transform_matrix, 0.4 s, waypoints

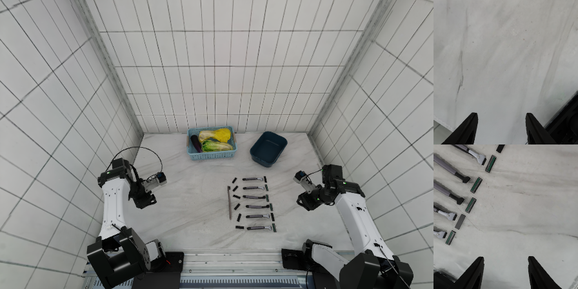R 215 -315 130, 30 17 -94, 49 -87 0, 50. L 216 345 162, 20 -24 -95, -81 -58 -3, 50. Camera -118 61 892, 65 0 -76, 0 -100 -1
right matrix: 0.816 0.493 0.302 0.215 0.462 -0.870 0.173 -0.315 0.348 -0.002 -0.938 0.130; gripper: 0.050
left matrix: 0.545 -0.814 0.203 0.216 -0.778 -0.581 -0.239 0.345 0.312 -0.028 -0.950 0.162; gripper: 0.050

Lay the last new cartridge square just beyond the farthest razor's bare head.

done
